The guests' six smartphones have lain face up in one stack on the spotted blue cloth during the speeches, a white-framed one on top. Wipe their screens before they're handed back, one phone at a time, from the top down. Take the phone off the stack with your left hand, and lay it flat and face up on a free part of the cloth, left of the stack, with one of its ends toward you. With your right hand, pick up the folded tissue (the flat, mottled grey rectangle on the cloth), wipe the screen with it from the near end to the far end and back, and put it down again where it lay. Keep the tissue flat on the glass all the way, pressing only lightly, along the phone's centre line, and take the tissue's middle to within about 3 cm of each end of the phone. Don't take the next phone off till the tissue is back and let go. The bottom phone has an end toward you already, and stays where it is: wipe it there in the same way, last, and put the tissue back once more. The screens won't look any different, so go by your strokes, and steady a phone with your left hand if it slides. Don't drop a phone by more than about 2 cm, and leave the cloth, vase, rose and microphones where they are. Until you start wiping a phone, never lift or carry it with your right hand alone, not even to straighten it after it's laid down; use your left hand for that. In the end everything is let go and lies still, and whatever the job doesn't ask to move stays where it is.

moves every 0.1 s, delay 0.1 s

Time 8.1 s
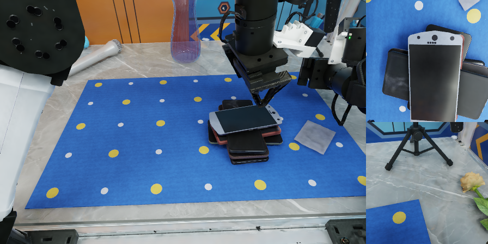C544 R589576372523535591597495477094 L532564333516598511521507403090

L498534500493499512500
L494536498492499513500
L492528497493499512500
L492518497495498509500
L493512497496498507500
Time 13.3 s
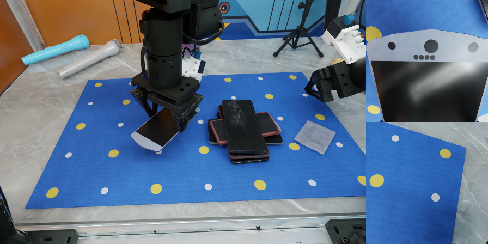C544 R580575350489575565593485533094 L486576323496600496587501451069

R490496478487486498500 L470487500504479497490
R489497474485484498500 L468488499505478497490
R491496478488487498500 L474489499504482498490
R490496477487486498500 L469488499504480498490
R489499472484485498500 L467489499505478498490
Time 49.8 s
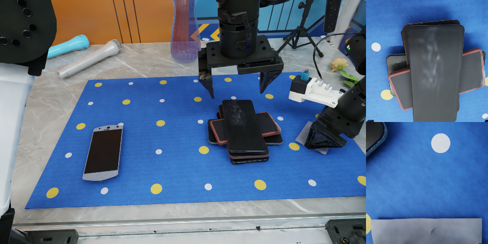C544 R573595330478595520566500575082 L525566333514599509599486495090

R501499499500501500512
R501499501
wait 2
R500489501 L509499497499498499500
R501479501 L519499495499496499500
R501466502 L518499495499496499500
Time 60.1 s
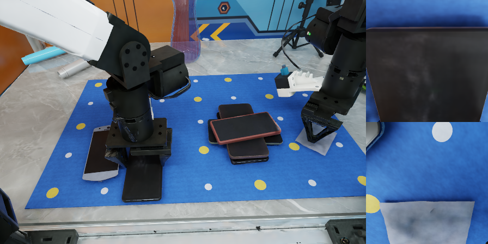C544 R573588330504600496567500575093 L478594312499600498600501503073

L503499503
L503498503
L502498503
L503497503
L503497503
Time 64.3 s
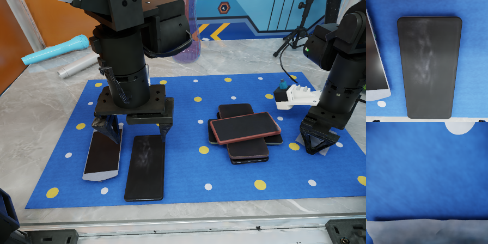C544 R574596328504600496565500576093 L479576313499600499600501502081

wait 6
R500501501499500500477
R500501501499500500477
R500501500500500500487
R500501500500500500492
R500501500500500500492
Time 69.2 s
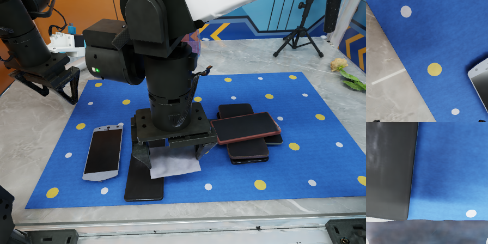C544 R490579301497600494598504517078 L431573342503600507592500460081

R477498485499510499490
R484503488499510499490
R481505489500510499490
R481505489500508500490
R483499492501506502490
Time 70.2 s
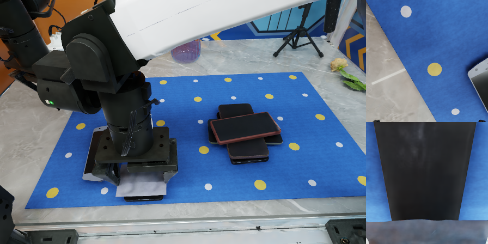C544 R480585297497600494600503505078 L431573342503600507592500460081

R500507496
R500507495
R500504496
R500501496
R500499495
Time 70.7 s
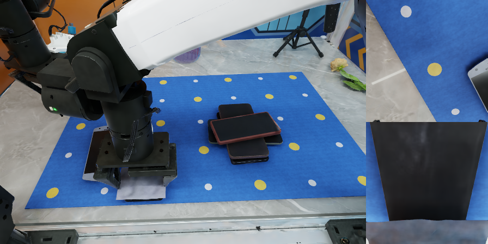C544 R480588297497600494600504505078 L431573342503600507592500460081

R500498495
R501498495
R501498495
R501498496
R502498498
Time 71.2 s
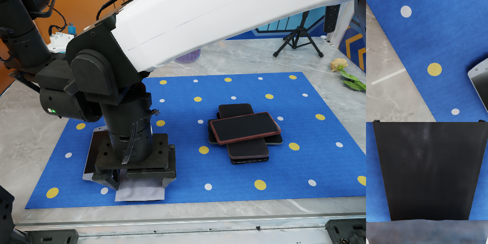C544 R479588296496600494600504505078 L431573342503600507592500460081

R502498499
R502498500
R502498500
R502498500
R501498501
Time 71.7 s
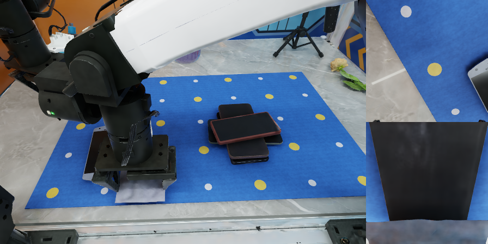C544 R480588295497600494600503504078 L431573342503600507592500460081

R500498501
R500498501
R499498501
R499498501
R499498500
R499498500
R499498500
R499503500
R499507500
R499510500
R499510500
R497510501
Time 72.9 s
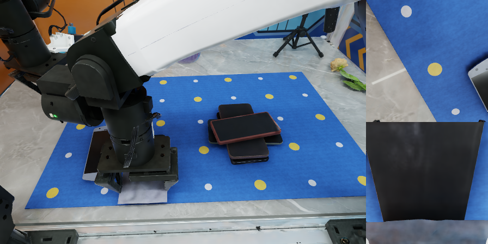C544 R481590295498600494600502504078 L431573342503600507592500460081

R497511501
R497513501
R498515501
R498514501
R498512501
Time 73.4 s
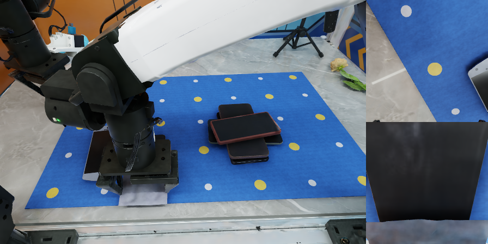C544 R480592295497600494600503504078 L431573342503600507592500460081

R498510501
R499510500
R499510500
R500509500
R500507500
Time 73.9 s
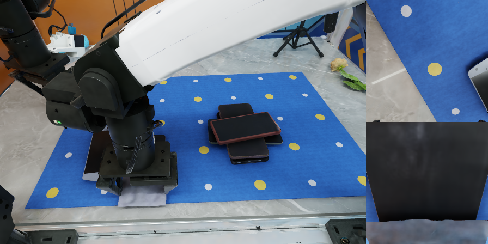C544 R480593296497600494600503504078 L431573342503600507592500460081

R500503500
R500503500
R500503500
R500503500
R500503500
R501503500
R501503500
R501502500
R502502500
R502502500
R501500512499502499490
R502498524499503499490
R500498529
R502498534
R502499534
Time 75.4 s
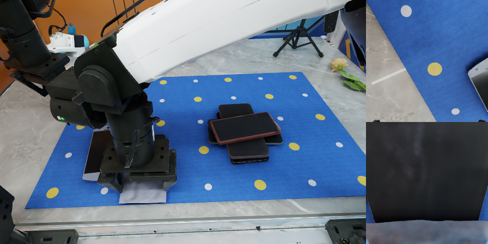C544 R480593300498600491600502501078 L431573342503600507592500460081

R502499532
R501499532
R502499533503499500490
R502499534503500501490
R501499535504500501490
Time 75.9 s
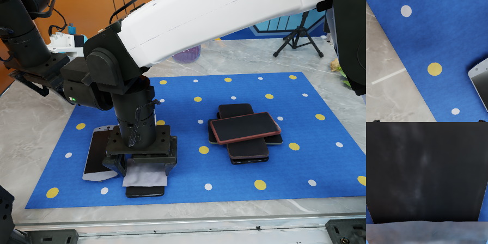C544 R480593307498600490600502501079 L431573342503600507592500460081

R501499535504500501490
R501499536504499500490
R501499536503499500490
R501499536503499501490
R501499535503499501490
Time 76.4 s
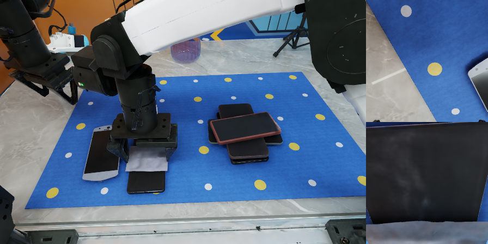C544 R480593316498600490600502501080 L431573342503600507592500460081

R501499535503499501490
R501499535503499501490
R502499535503499501490
R502499535503499501490
R502499535503499501490
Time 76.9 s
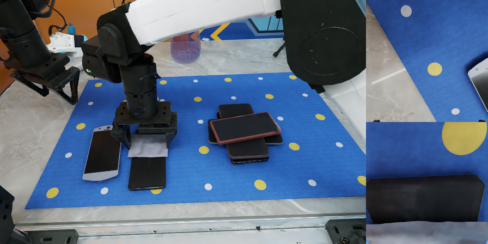C544 R479593324498600490600502501079 L431573342503600507592500460081

R502499527503499501490
R502499520503499501490
R500493503504498502490
R497486490505497503490
R497487484505497503490
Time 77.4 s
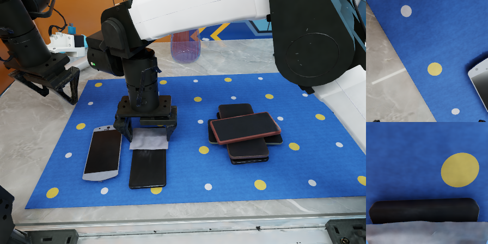C544 R479593328497600491600504501079 L431573342503600507592500460081

R497487480504498503490
R497488474501499502490
R497489470
R497489469498501503490
R497489467497501503490
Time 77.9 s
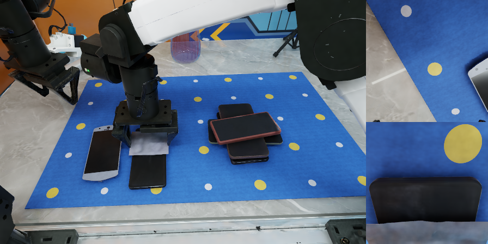C544 R480593323497600498600503505080 L431573342503600507592500460081

R497490466497501503490
R496490466496501503490
R496490465496502503490
R496490465496502503490
R497490464495502503490
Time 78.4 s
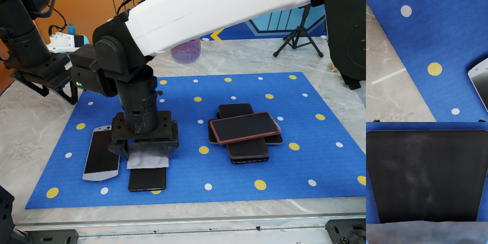C544 R480593314497600500600503505080 L431573342503600507592500460081

R497490464495502503490
R497490464495502503490
R497490464495502503490
R497490464495502503490
R497490464495502503490
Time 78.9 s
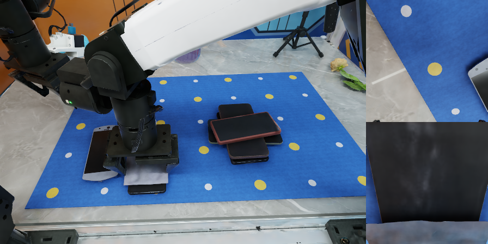C544 R480593305497600500600503506080 L431573342503600507592500460081

R497490464495502503490
R497490464495502503490
R497489473495502504490
R498488481495502504490
R498473487495502503490
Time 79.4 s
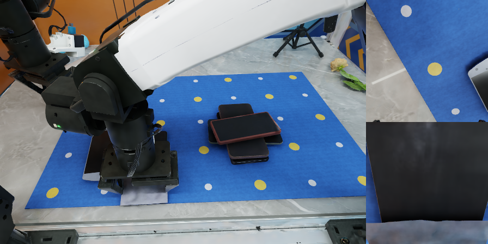C544 R480593297497600499600503506079 L431573342503600507592500460081

R498459488495502502490
R498445489495501501490
R496435493497501501490
R499447495498501501490
R505464494
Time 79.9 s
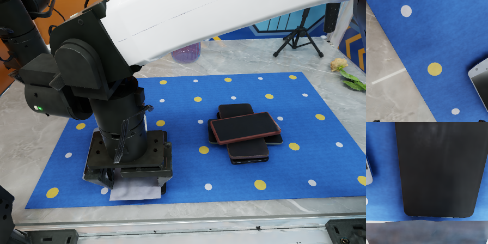C544 R477581295496600496600505505079 L431573342503600507592500460081

R510479493497501498490
R506481494
R502481495
R499482497499501503490
R498485498500501504490
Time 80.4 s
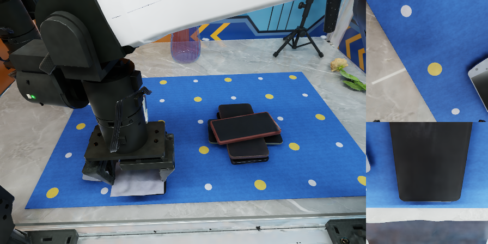C544 R480579294500600494600500504079 L431573342503600507592500460081

R498488499500501504490
R498489500500500503490
R499493500
R499498501
hold
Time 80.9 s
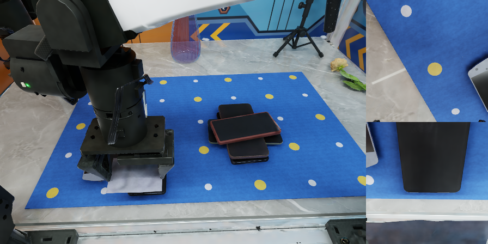C544 R480576293498600493600502504079 L431573342503600507592500460081

hold
R508500504501498501490
R516500507501496500490
R529501511501493500490
R536503516501490500490
R539505519501489500490
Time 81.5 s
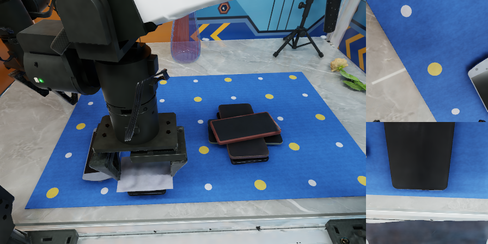C544 R489575295499600493600502509079 L431573342503600507592500460081

R538505520501487501490 L506500499500502500500
R537506519501486501490 L511500499500503500500
R538507519501485501490 L515500498500504500500
R528507515501488500490 L514499498500504500500
R528506515501488500490 L521499497500505500500
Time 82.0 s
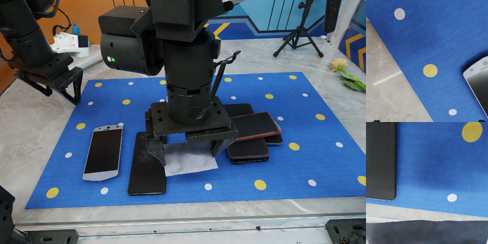C544 R504574302499600493598503521079 L435573341503600507590500456081

R531507515501487500490 L529498496501507500500
R541508517501486499490 L538497494501509500500
R532506515501488499490 L529497495501506500500
R531506514501487500490 L529496496502506499500
R534507515501486499490 L533495497502507499500
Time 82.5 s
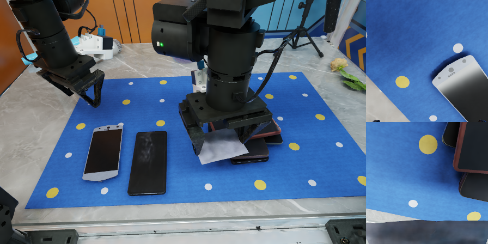C544 R515574307498600493595504531079 L446573340504600506584500446081

R543509516501485498490 L541494496503509499500
R533507514501488498490 L534494499503507499500
R533507513501487498490 L534494501503507499500
R536508513500486498490 L536494502503507499500
R544508515500485498490 L543494501504509499500
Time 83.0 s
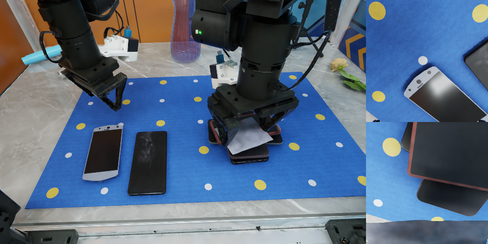C544 R529575313499600494591503542080 L460572338505600506576500435081

R535507512500488498490 L535494501504507499500
R534507511500486497490 L534494502504507499500
R537508510500485497490 L537493503504507499500
R545509512499485497490 L544493502504509498500
R537507509499487497490 L537494501503508498500
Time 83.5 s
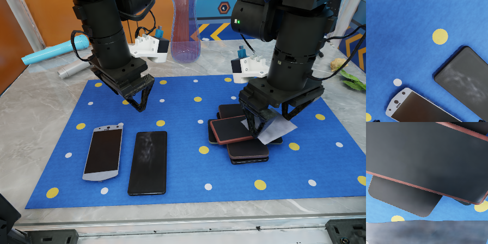C544 R543575319499600495586503551079 L475572336507600507566501425081

R535507509499485497490 L535494500503507498500
R537508509498484497490 L539493500503508498500
R545509510498484497490 L545493500503510498500
R536508507498487497490 L537494498503508499500
R534508506498485497490 L534495497502508499504
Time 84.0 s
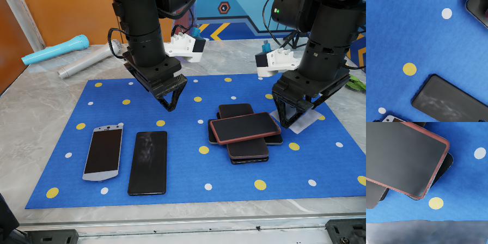C544 R558575326501600497580501560079 L491571335509599508555502416081

R536510507498483498490 L536495497502508499500
R543511510497483498490 L544494497503510499500
R533511507498486498490 L535495497502508499500
R519523504498488499490 L534496495502509500500
R509534502498490499490 L531495496502509500500
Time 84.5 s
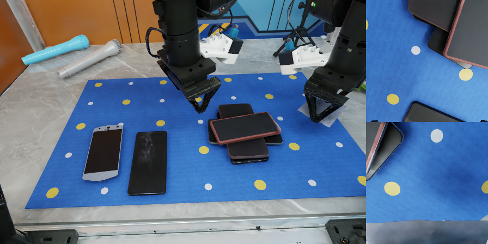C544 R571576330504600498571499570079 L504570334511599509545503411084

R507541500497493499490 L534495497502509500500
R506538503498496499490 L531496495502509500500
R505530505 L523497496501508500500
R504526505 L512497498501505500500
R503524503 L506498499501503500500
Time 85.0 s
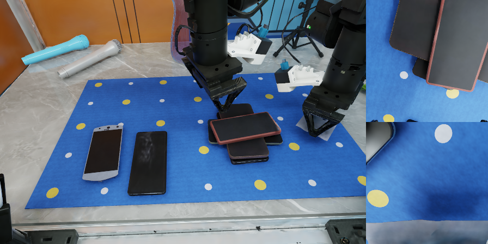C544 R572586330504600497567500574080 L514569334512599509537504407084

R503524500 L503498499
R503522498 L504497499
R503521498 L504497499
R503520498 L504497499
R503521497 L504498500
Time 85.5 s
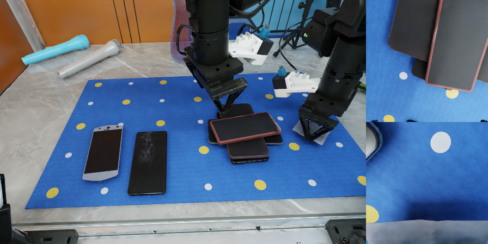C544 R572590331503600498567499574080 L515569333512599509536504407084

R503519496497499500490 L503498500
R503516496497499500490
R503513496497499500490
R503512495497500499490
R503512494496500499490
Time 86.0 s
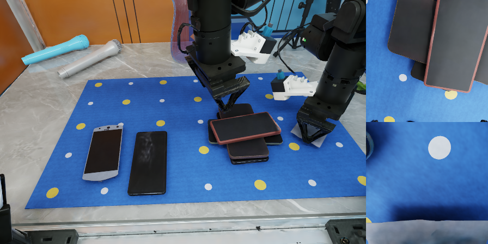C544 R572592331503600499567498575080 L515568333513599509535504407084

R503512494496500499490
R503510495497500499490
R502505497
hold
hold
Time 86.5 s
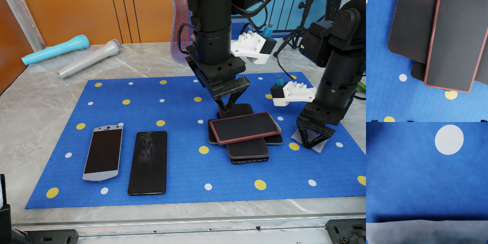C544 R572595330504600496567500575080 L515568333512599509535505407084

hold
hold
hold
R500500500499500500515
R500500500499500500515
R500500500499500500512
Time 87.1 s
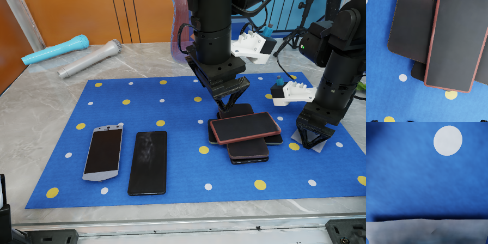C544 R573595330504600496567500575093 L515568333512599509535505407084

hold
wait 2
R500488500
R500477500
R502463501 L507500499500502500500
R504454502 L514499499500504500500
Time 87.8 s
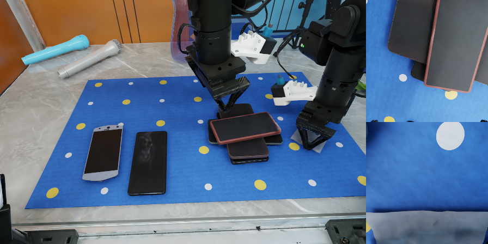C544 R573591330504600495567501575093 L516568333513599510535505406084

R504458499 L515500498500504500500
R513469495502504502500 L519500496500506501500
R520479492502507503500 L520500495500507501500
R523483493504509504500 L522499495500507501500
R516486496504506505500 L516500495500506501500
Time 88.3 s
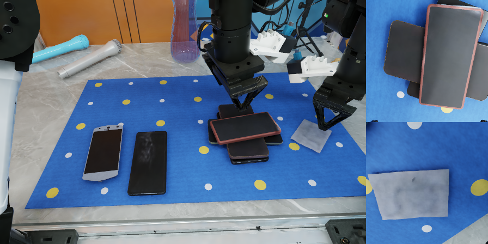C544 R580580331503600499573499569093 L526568333515598510528506404084

R510490497504504505500 L510501495499505502500
R507493498503503505500 L506501497499504502500
R506494499503502504500 L505501497499503502500
R505495499503502504500 L504501497499503502500
R504495499504502504500 L504501497499503501500
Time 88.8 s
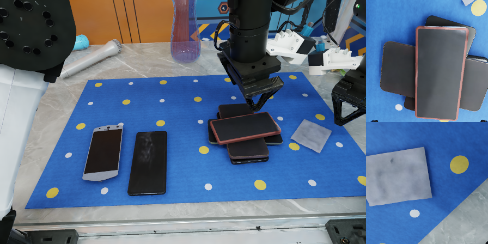C544 R585578330500600501577500564093 L530567333515598510523506403084

R504494499504502504500 L504502497499503501500
R503494499504502503500 L504502497
R501496499503501503500 L503502498
R499497499502500503500 L501502498
R497498500502500503500 L499502498
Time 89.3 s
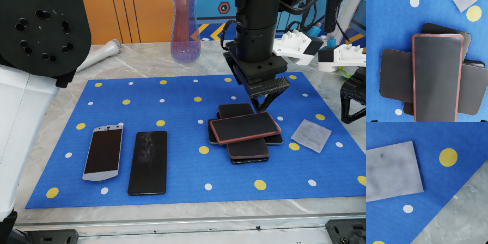C544 R588577331498600503579500561093 L533567332515598509521506402084

R496498500 L498501499
R496498500 L498501499
R496497500 L499501499
R496498500 L499502499
R497498500
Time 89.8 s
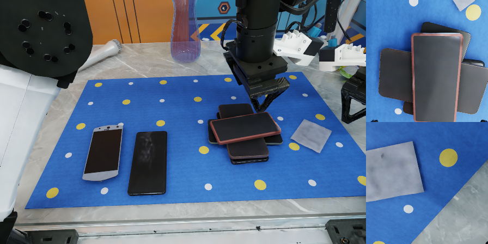C544 R588576331497600504579500561093 L532568332514599509521506402084

R498499499
hold
hold
hold
hold
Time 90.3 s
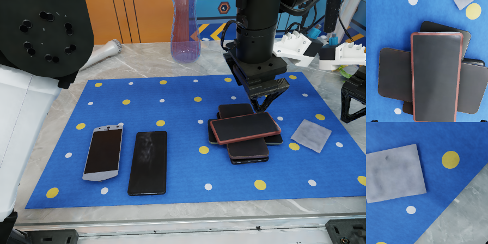C544 R587576330496600504579501561093 L532568332514599509521506402084

hold
L500508499499501502500
L500517499498500505500
L500528498496500508500
L500532498495500510500
L499529498495499509500
L498523498496499507500
L497516498497499506500
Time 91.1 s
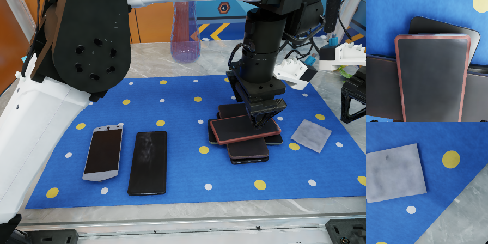C544 R587576330496600504579501561093 L533581332503600502519501402084

L498511498498499505500
L499509499498499504500
L497506498499499503500
L497506498
L497506499
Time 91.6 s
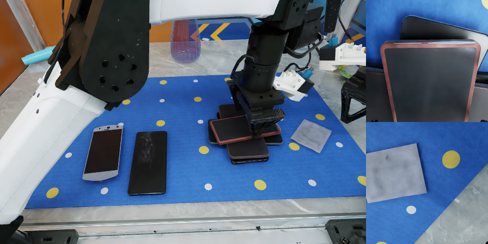C544 R587576330496600504579501561093 L533584331500600500519500402084

L497509499
L497511499
L498509500
L499506500
L500503501
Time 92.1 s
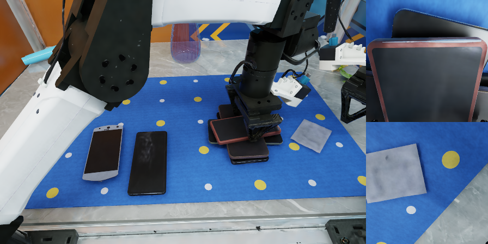C544 R587576330496600505579501561093 L532588331498600499519500402084

hold
hold
hold
hold
hold
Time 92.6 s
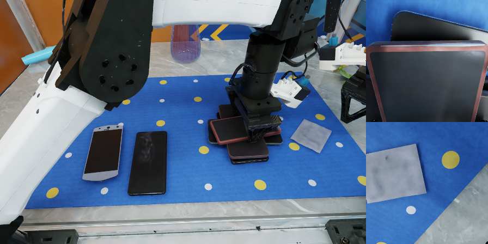C544 R587576330496600505579501561093 L533588331498600499519500402084

L499498499
L499497500
L500497500
L500496500
L500496500
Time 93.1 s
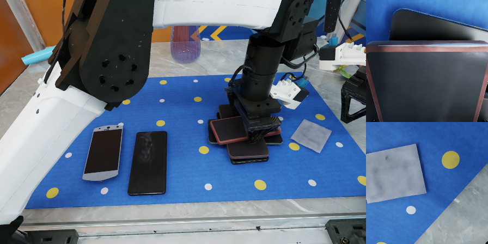C544 R587576330496600505579501561093 L532589331498600499520500402084

L500496500500500499475
L500496500500500499475
L500496500500500499486
L500496500500500499491
L500496500500500499491
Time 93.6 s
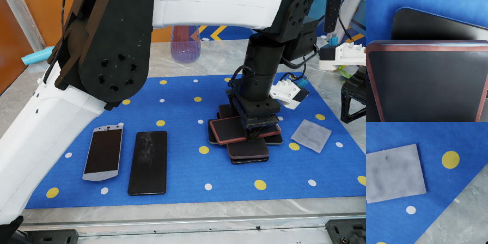C544 R587576330496600505579501561093 L532589331498600500520500402068

L501497500500500499492
L501485500
L501473500
L499462502501498498490
L495459504501496497490
